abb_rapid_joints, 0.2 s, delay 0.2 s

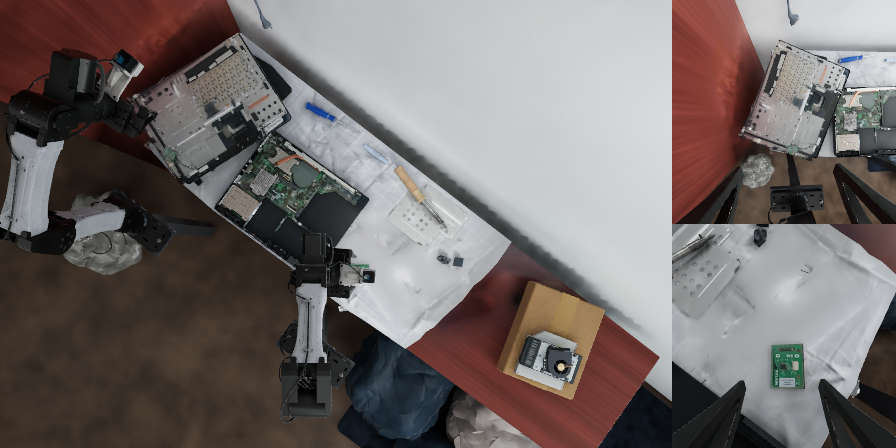R joints 35 87 46 -49 35 92, 244 -254 59, 33 -46 -82, -84 -55 -3, 79. L joints 14 77 97 -85 6 12, 271 356 302, 43 0 -90, 0 -100 0, 94. Camera 282 -170 1265, 3 2 -100, 59 -81 0
T_ROB_R: MoveAbsJ [35.2,87.4,46.2,-48.9,34.8,92.5], vmax, fine, tool0;
T_ROB_R: g_MoveTo 78.7;
T_ROB_L: MoveAbsJ [13.6,77.4,97.1,-85.0,6.3,12.2], vmax, fine, tool0;
T_ROB_L: g_MoveTo 94.0;

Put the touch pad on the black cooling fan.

T_ROB_R: MoveAbsJ [35.3,88.3,46.1,-49.9,35.8,92.5], vmax, fine, tool0;
T_ROB_R: g_MoveTo 78.2;
T_ROB_L: g_MoveTo 94.6;
